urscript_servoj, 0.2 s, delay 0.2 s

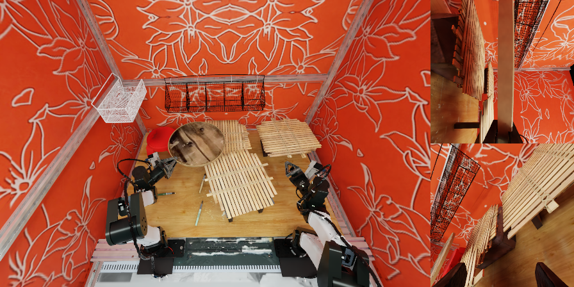R joints -15 51 12 33 -28 50, 313 -306 185, 97 23 -12, 4 -59 -80, 68. L joints 16 82 23 60 58 -89, 352 256 210, 74 -67 2, -3 -1 100, 9. Camera -159 35 909, 66 2 -75, 0 -100 -3
servoj([-0.2619, 0.8968, 0.2014, 0.5692, -0.4884, 0.8721]) # right
rq_move(67) # right
servoj([0.2706, 1.4345, 0.4051, 1.0536, 1.0105, -1.5561]) # left
rq_move(229) # left

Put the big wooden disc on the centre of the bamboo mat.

servoj([-0.4119, 0.7023, 0.2139, 0.4804, -0.9574, 1.5081]) # right
rq_move(101) # right
servoj([-0.0492, 1.2886, 0.3622, 0.9302, 1.0156, -1.5579]) # left
rq_move(255) # left
